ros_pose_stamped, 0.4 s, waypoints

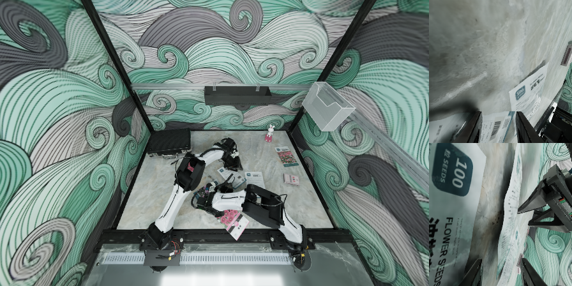R 250 -29 28, 77 -44 -45, 40 -22 89, 38. L 371 -98 26, -18 -64 -75, -17 -73 66, 37. Camera -54 60 795, 64 0 -77, 0 -100 0
right_pose: {position: {x: 0.2502, y: -0.0291, z: 0.0284}, orientation: {x: 0.735, y: 0.431, z: 0.261, w: 0.454}}
right_gripper: {position: 0.0381}
left_pose: {position: {x: 0.3707, y: -0.0977, z: 0.0261}, orientation: {x: 0.929, y: -0.110, z: -0.054, w: 0.350}}
left_gripper: {position: 0.0370}

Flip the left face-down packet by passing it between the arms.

right_pose: {position: {x: 0.2483, y: -0.0322, z: 0.0195}, orientation: {x: 0.742, y: 0.433, z: 0.251, w: 0.447}}
left_pose: {position: {x: 0.3659, y: -0.0940, z: 0.0174}, orientation: {x: 0.933, y: -0.108, z: -0.060, w: 0.338}}
left_gripper: {position: 0.0382}
